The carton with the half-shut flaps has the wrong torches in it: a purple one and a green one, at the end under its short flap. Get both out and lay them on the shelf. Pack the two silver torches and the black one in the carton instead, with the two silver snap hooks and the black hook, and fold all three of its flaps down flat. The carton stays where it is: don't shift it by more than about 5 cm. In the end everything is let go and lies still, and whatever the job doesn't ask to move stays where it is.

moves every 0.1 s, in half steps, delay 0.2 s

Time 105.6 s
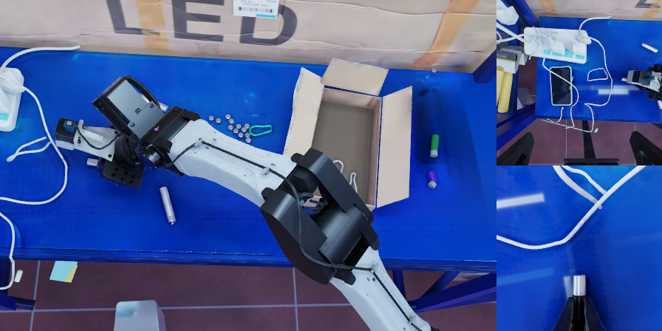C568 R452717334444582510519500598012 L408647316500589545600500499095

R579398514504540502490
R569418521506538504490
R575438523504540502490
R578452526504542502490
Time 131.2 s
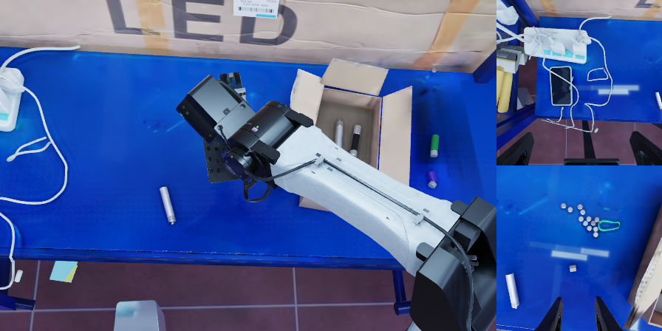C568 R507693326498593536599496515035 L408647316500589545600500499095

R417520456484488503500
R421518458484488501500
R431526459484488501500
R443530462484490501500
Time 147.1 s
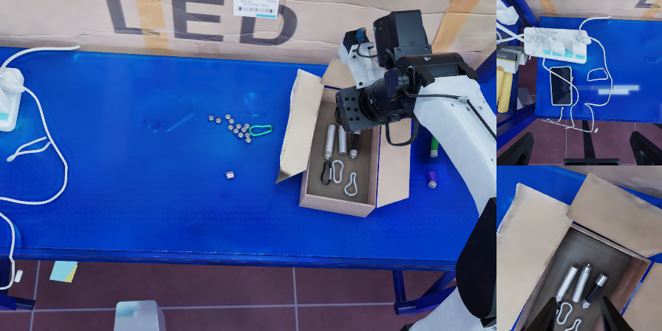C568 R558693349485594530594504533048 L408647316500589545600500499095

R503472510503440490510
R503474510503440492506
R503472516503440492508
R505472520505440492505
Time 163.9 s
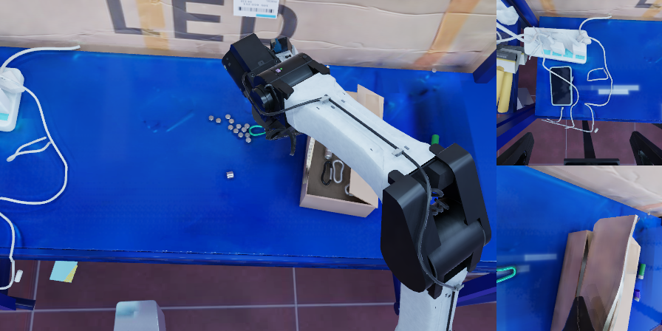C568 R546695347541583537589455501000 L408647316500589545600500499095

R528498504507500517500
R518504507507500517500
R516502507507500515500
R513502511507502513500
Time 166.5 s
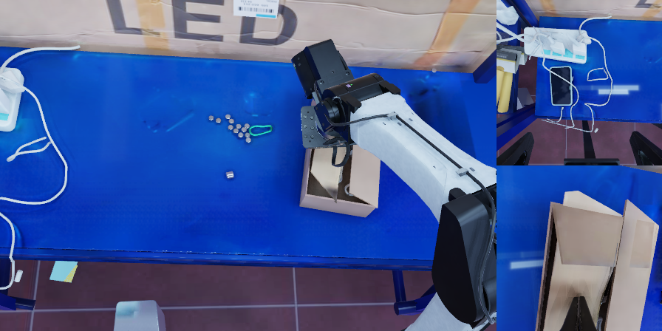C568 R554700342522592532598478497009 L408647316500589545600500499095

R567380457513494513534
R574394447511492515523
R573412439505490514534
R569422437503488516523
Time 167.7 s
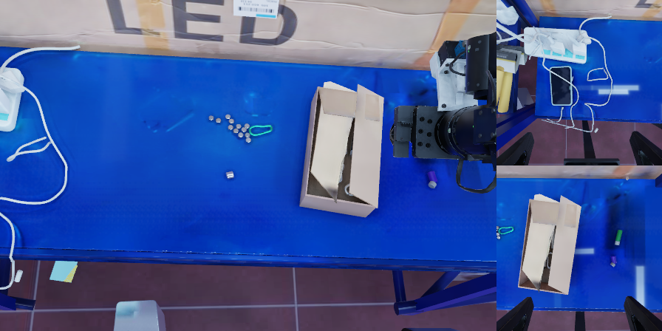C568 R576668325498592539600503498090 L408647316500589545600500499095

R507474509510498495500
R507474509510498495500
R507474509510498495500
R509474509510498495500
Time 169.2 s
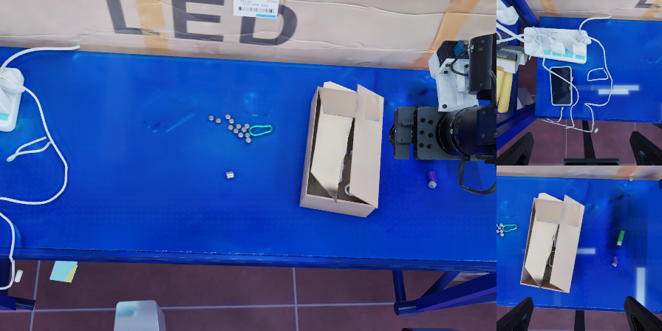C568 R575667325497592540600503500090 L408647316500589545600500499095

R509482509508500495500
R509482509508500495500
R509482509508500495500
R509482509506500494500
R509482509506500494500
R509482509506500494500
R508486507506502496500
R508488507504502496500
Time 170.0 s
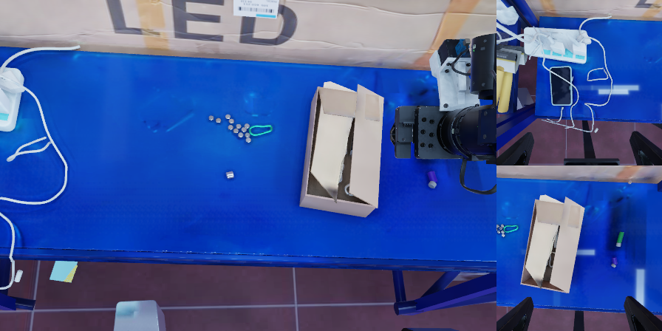C568 R575666325497591541600503501090 L408647316500589545600500499095

R508488507504502496500
R508488507504502496500
R508488507504502496500
R508488507504502496500
R508490505
R506496502
R504498500
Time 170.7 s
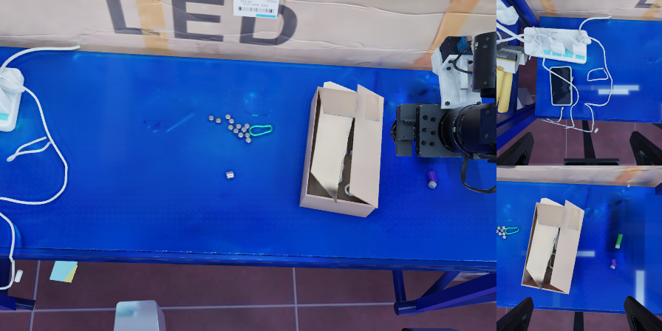C568 R575665326497591542600503501090 L408647316500589545600500499095

hold
hold
hold
hold
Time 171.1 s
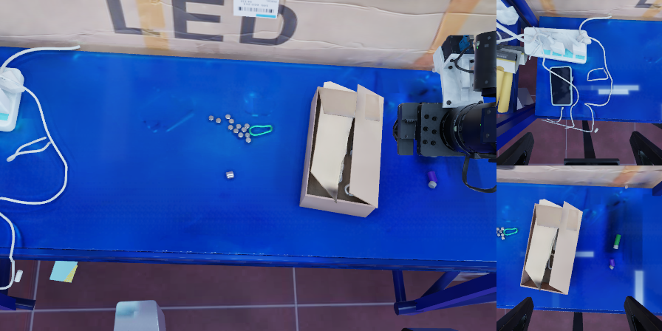C568 R576665326498591542600502501090 L408647316500589545600500499095

done
